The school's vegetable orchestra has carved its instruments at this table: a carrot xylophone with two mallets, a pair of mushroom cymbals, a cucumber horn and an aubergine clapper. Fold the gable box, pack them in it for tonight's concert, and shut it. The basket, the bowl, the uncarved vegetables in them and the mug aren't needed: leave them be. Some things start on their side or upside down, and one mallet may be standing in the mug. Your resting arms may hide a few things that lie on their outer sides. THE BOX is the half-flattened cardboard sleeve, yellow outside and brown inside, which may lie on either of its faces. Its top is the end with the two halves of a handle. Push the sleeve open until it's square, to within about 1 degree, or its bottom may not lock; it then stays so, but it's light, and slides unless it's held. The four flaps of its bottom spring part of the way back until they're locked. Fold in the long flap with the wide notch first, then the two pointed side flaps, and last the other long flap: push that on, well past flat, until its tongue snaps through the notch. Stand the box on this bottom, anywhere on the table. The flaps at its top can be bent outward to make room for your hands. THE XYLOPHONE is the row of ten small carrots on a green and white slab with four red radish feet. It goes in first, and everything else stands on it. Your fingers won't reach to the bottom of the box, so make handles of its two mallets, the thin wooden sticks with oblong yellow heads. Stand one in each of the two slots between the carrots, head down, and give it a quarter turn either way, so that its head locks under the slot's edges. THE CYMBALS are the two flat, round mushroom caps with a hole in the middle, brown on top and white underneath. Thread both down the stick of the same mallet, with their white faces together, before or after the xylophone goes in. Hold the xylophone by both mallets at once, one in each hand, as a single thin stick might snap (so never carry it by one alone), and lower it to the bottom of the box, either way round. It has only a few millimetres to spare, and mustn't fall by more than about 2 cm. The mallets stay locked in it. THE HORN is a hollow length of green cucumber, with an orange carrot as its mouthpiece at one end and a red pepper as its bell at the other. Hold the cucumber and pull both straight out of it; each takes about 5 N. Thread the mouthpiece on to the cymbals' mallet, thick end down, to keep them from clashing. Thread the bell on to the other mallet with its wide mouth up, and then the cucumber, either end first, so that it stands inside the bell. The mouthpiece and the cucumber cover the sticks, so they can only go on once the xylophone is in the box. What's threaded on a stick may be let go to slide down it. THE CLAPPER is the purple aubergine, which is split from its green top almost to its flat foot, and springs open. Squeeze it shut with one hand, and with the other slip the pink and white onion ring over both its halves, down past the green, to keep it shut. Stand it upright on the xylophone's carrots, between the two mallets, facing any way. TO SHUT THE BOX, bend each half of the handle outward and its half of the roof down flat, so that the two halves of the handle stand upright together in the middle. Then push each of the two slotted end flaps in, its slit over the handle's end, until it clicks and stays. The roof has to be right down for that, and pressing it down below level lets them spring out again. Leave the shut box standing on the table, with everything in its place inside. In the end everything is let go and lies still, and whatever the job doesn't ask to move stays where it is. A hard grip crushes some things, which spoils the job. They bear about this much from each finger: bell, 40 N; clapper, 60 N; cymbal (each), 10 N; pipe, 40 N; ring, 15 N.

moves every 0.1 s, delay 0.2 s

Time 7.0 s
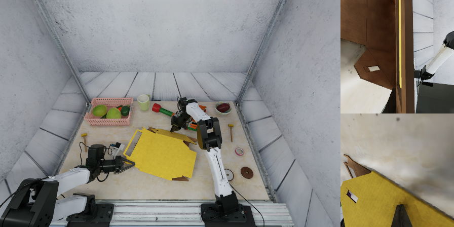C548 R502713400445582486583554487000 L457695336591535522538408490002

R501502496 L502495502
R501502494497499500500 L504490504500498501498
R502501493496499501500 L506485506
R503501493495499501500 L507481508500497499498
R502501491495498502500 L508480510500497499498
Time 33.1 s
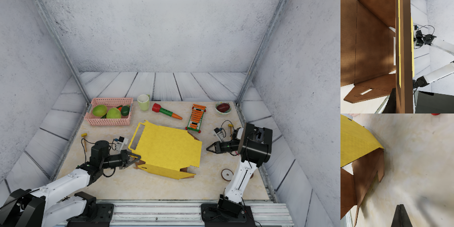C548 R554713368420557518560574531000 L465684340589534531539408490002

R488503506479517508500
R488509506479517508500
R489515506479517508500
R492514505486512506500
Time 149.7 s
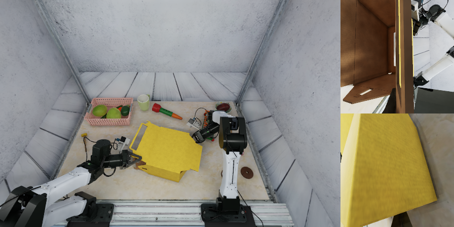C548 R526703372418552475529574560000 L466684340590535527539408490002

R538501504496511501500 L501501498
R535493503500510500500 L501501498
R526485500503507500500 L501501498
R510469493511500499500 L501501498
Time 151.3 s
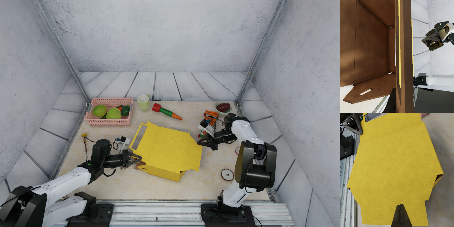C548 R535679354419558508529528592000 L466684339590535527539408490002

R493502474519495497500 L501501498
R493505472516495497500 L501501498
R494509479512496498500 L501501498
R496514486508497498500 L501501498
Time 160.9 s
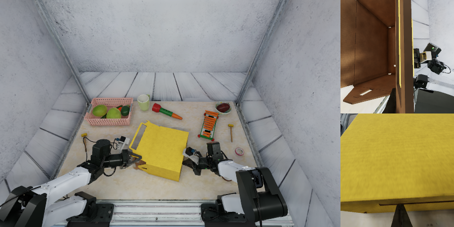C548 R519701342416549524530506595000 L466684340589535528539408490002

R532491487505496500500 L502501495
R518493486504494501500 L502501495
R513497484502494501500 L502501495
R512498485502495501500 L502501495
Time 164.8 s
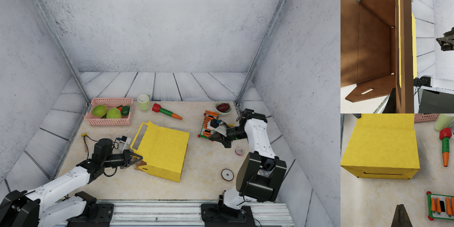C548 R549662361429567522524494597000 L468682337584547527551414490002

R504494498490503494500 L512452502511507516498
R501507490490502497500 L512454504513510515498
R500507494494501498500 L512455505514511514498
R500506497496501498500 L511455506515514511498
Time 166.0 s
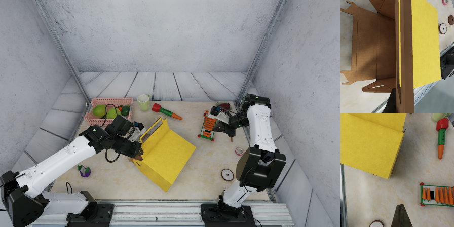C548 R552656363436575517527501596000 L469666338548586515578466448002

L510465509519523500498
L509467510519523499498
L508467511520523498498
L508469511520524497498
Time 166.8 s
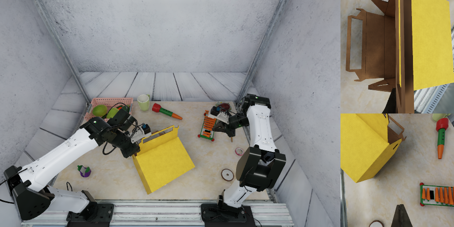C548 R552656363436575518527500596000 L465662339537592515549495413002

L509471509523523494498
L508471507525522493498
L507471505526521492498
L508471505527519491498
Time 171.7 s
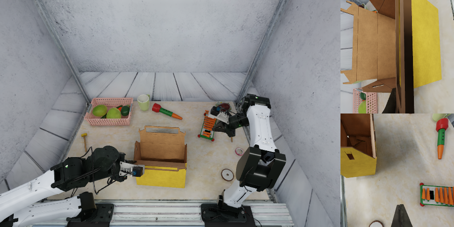C548 R552656363436575518527500596000 L465662322555566551495563423002

L490518495510490503498
L490514503507489503498
L490514504507489503498
L490514504507490503498
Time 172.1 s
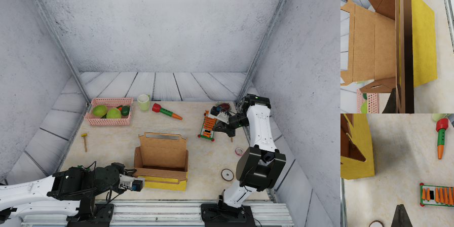C548 R552656363436575518527500596000 L465665316556562555495568427002

L490515501508492504498
L490513504507493504498
L490511506507492504498
L490511505507493504498
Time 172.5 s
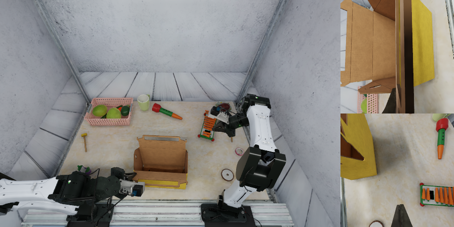C548 R552656363436575518527500596000 L465667314555560558498571429002

L490512503507493504498
L490513502507494504498
L490512504507494505498
L489510507507494505498
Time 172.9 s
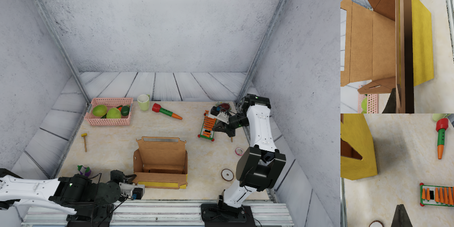C548 R552656363436575518527500596000 L465668312555558560500572431002

L489509509506494505498
L489508509506494505498
L490509509506494506498
L490509509506495506498
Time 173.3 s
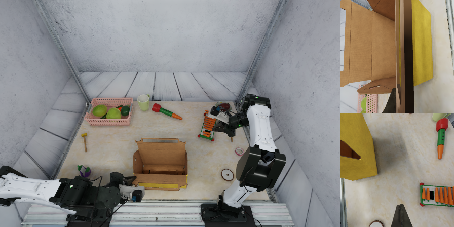C548 R552656363436575518527500596000 L465669311555557561501572431002

L490507508505496505498
L492504506504497505498
L494504504503498504498
L496504502502499503498
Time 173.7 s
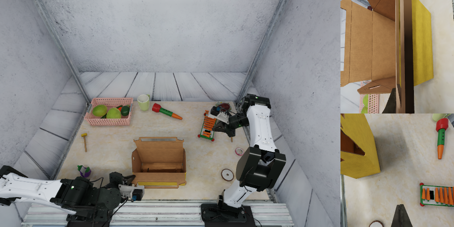C548 R552656363436575518527500596000 L463669313552556565502575434002

L498503501
L499503499
L500503498
L500503498
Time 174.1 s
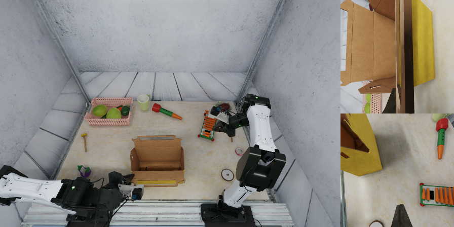C548 R552656363436575518527500596000 L462670314550555567503576436002

L500503499
L500503499
L500503499
L500503498
L500503499
L499503499
L500503499
R487495495500498499500 L500502498
R474490489500495499500 L500502498
R463485484499494498500 L500502499
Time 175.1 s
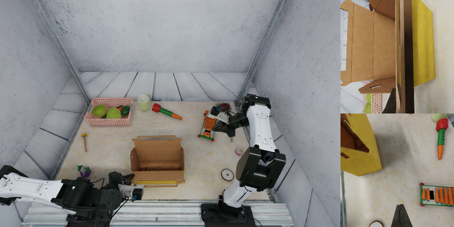C548 R551656363436575517526500596000 L462670314550555567502577436002

R473486485500497498500 L499502499
R474485485499499498500 L499502499
R473486484499499497500 L500502499
R466485482499498497500 L499502499
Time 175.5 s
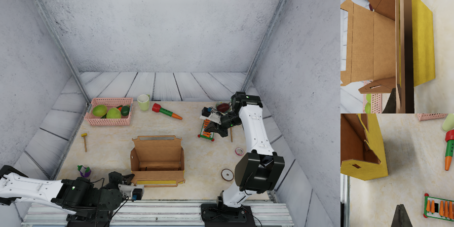C548 R540652359435575512518500598000 L462670314550555567502577436002

R476487487500499497500
R478488489501500497500 L499502499
R475489491501500497500
R467488488502498497500
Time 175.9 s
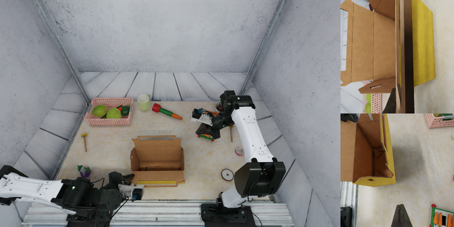C548 R530649353434575506512502599000 L462670314550555567502577436002

R476489492503500497500
R477490494504501498500
R474492494504501498500
R465493490504499499500
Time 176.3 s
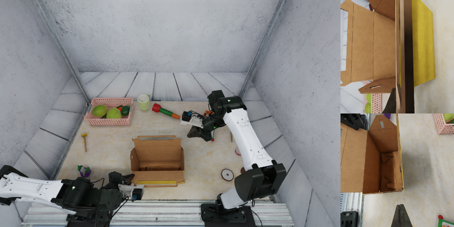C548 R519647348434575501506504600000 L462670314550555567502577436002

R475495494504501499500
R476496495503502500500
R472497495503501500500
R463497491503499501500
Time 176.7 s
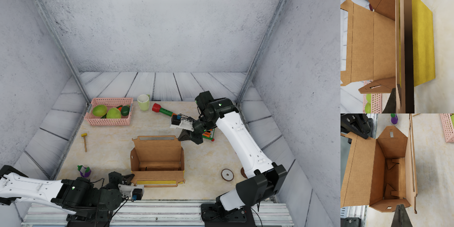C548 R509646343434575497500504600000 L462670314550555567502577436002

R472497496504501501500
R488501508504504501500
R499505517505506500500
R502508520505506500500
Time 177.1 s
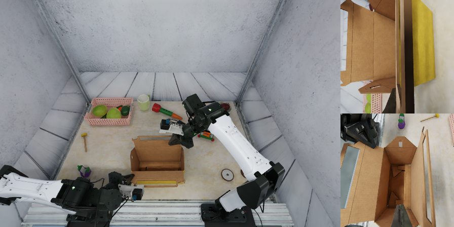C548 R499647338434574492495505600000 L462670314550555567502577436002

R501510520505505500500
R500506530505504500500
R500502540505503500500
R499500549505503500500
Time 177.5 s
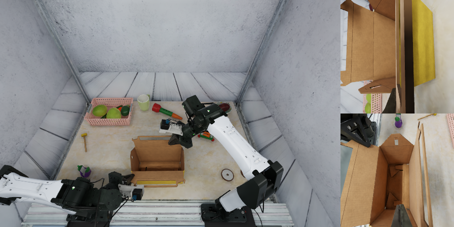C548 R500650341434575494497506600000 L462670314550555567502577436002

R499496550506501500500
R499499544506500501500
R499502541506499501500
R499509538504499501500
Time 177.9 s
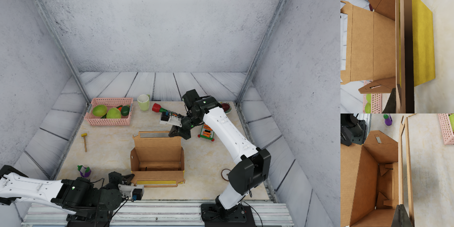C548 R500652355434575497501505600000 L462670314550555567502577436002

R499512539504499501500
R499517537505500501500
R499520536505500502500
R498524532506500502500
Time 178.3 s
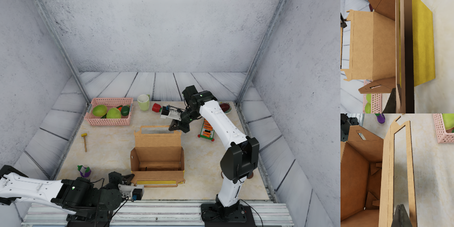C548 R500658365435576496500506600000 L462670314550555567502577436002

R498529530505500502500
R499534526505500501500
R499536524505500501500
R498538517505499501500
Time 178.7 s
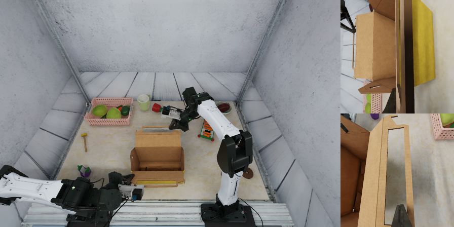C548 R500667371434575496500505600000 L462670314550555567502577436002

R497539511505499501500
R497533505505495501500
R497525502505491501500
R498515502505485501500
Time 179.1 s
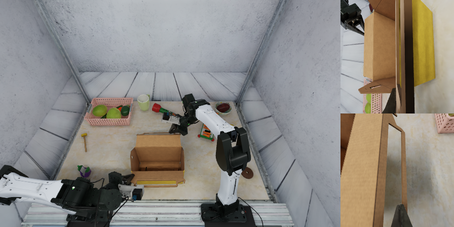C548 R500679372434575495498505600000 L462670314550555567502577436002

R500513499504480501500
R499510496503476501500
R500507494503474501500
R501503493502480501500
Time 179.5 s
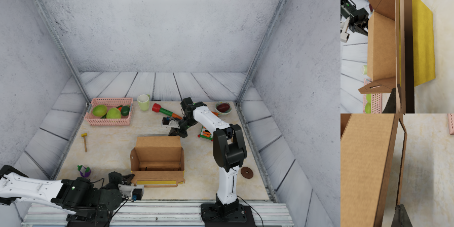C548 R499684372435575486481502598000 L462670314550555567502577436002

R502500493501488501500
R502492497500494500500 L500501500499500501522
R501487502 L500501500499500501522
R501484506 L501498501500500500515
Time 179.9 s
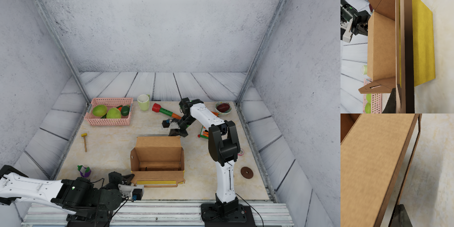C548 R499685370438575477466500594000 L462670313550556566501576435008

R502488506 L505487504503498495500
R503492505 L505485505504498495500
R503494505 L505486505503498495500
R503493505 L505486505503498495500
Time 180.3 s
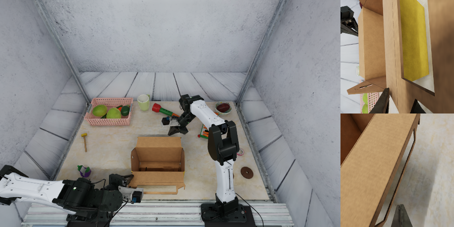C548 R499680372437575478465499594000 L461674312548560564496574433023

R502492505 L505486505503498495500
R502493505 L505486504503498495500
R502496503 L504488504503499495500
R502499502 L503493503502499497500
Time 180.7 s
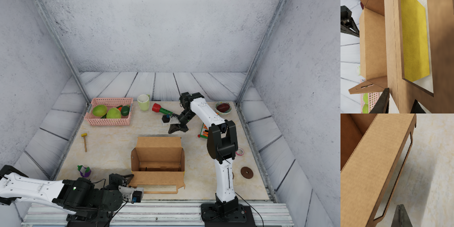C548 R499677373438575477465499594000 L462672313549559565498575434023

R502501502 L501497501
R502501503 L500499500
R502501503
R501501503
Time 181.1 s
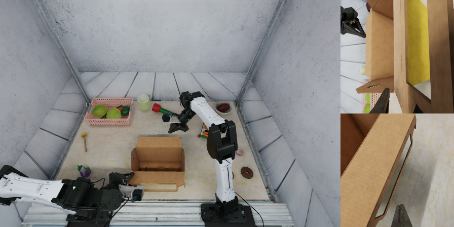C548 R499677373438575477465500594000 L462671313549556566500576435023

hold
hold
hold
hold
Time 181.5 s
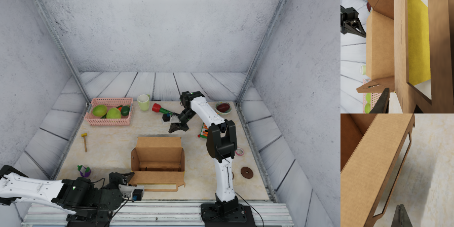C548 R500677374438575477465500594000 L462670314549556566500576435023

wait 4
L491501500
L481501500
L474502500
L469504500
L467508501501500504500
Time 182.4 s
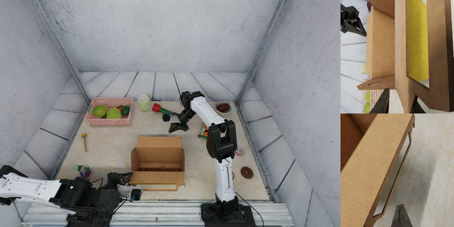C548 R500677374438575477465500594000 L459669313551555566502576435023

L466511501501499506500
L473499496495498501500
L480485490489497496500
L486470487483495491500
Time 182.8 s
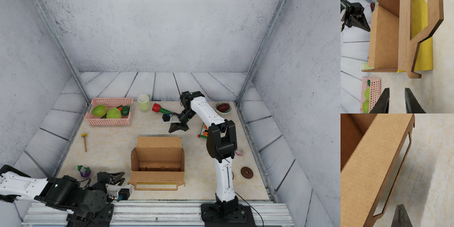C548 R500677374438575477465500594000 L451668312553555564503574433023

L489466485480493489500
L491474487478491492500
L494481486476491494500
L500487489475491496500
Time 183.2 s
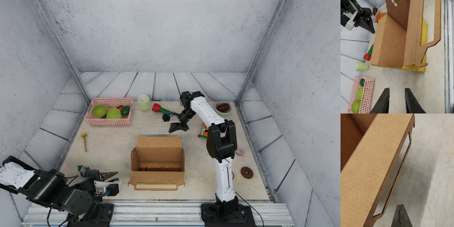C548 R500677374438575477465500594000 L450654307561557555516559421023

L507491489474492496500
L518497490474494496491
L530499487473498494491
L543501487474502489489
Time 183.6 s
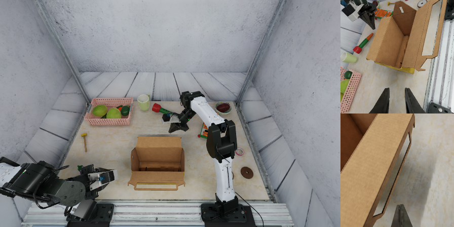C548 R500677374438575477465500594000 L449647307558565550533537413019

L552500487477506484493
L558499488482509478490
L561500489487510475492
L547500490492509481500
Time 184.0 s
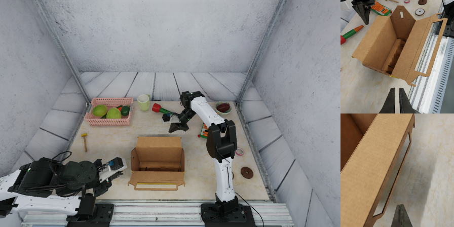C548 R500677374438575477465500594000 L460647307563567539542512410000

L532503489496508486500
L520507488498507491500
L512518488498505495500
L509522488498504497500
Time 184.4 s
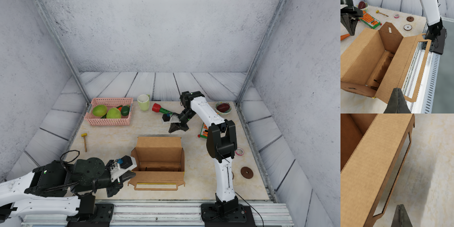C548 R500677374438575477465500594000 L470649306573560532539502408000

L507525485499503497500
L506527483500501497500
L506530481500500497500
L505530484500498497500
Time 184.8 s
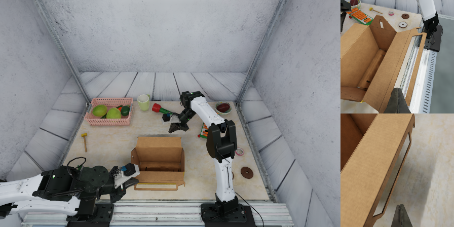C548 R500677374438575477465500594000 L471658300575560527534500406000

L504531490500497497500
L503534493500496497500
L503535497500496497500
L503536498500497497500
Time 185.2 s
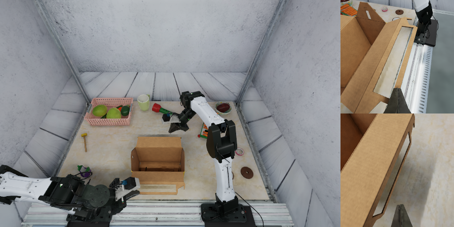C548 R500677374438575477465500594000 L471668295576559527534500406000

L504534505499498497500
L504533511499499497500
L504525516500500497500
L505521516500503498500
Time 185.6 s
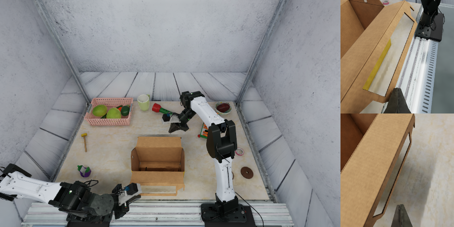C548 R500677374438575477465500594000 L471679296575559530538499407000

L506512506500506498500
L506507498501507498500
L506504492501508498500
L505498489501507499500
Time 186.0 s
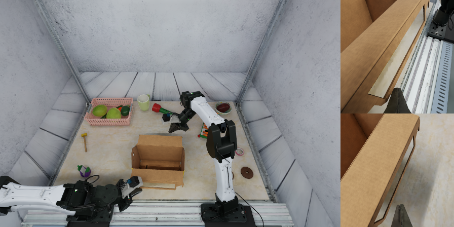C548 R500677374438575477465500594000 L471683302574558533542499409000

L503495488500506500500
L503491487500505500500
L502489491500503500500
L500491494
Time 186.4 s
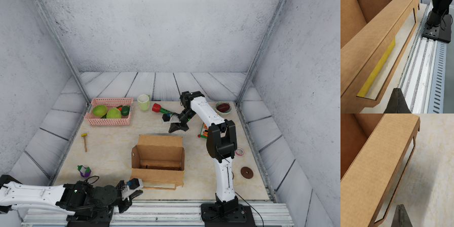C548 R500677374438575477465500594000 L472681299577557529537498407000

L499496496
L498497496
L499497496
L499496496
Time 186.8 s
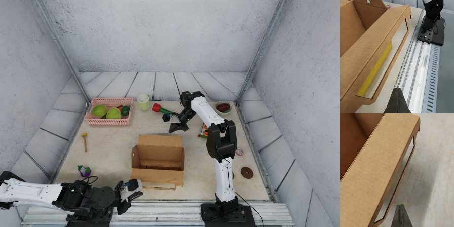C548 R500677374438575477465500594000 L472678297578556528536497407000

L499498498
hold
L499503500
L500503499
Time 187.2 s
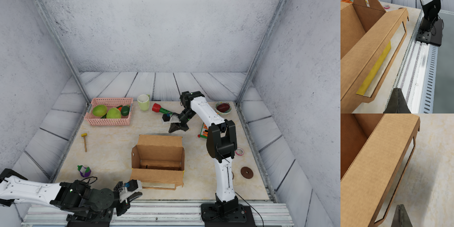C548 R500677374438575477465500594000 L472676297578556529536497407000

L500503499
L500502499
hold
hold
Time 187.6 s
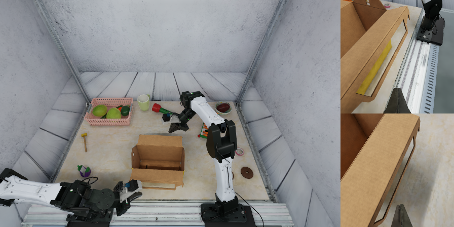C548 R500677374438575477465500594000 L472677297577557529536498407000

hold
R506500503500505497500 L493488496500501502500
R511500506499509495500 L487475493
R516500508498513492500 L481463491499500502500
R516500506499511493500 L483475496499497502500
R518498506499513492500 L478480499500496504500
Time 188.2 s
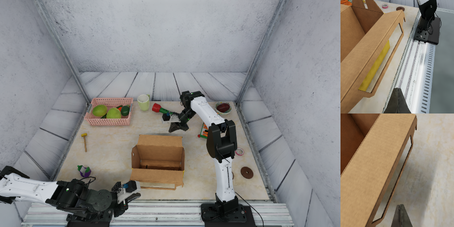C548 R501678376438576479470502595000 L471669293578557526533498406000

R520496506500514491500 L474482501501495505500
R521493507501516490500 L473474499501495504500
R525492509501519489500 L468474507503492505514
R527492511501522489500 L463480515504488509506
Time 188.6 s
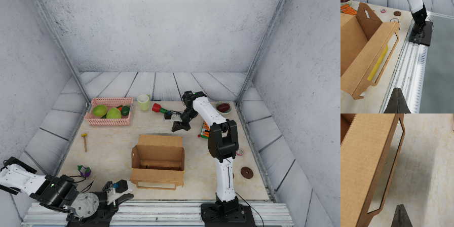C548 R505679378442580484482507598000 L465658290579557524531496405000

R522493508501518491500 L469492519505488509500
R523494509501518491500 L466500528506485512500
R523494509501519491500 L461507536507482515506
R521494508502517492500 L465506532506485513506
